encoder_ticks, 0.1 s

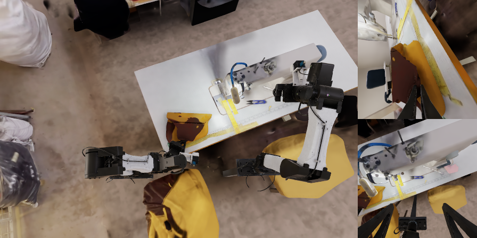R joints -12 77 97 -84 -5 -10, 271 -354 309, 45 0 -89, -1 -100 -1, 95. L joints -86 75 13 16 -39 41, 124 54 48, 67 -50 -55, -59 10 -80, 9. Camera -77 91 1123, 29 -1 -96, -2 -100 1
1909,2919,3150,1088,1991,1931,95,1066,2904,2200,2229,1602,2511,9

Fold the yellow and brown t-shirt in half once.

1909,2919,3150,1088,1991,1931,95,1066,2904,2200,2229,1602,2511,30
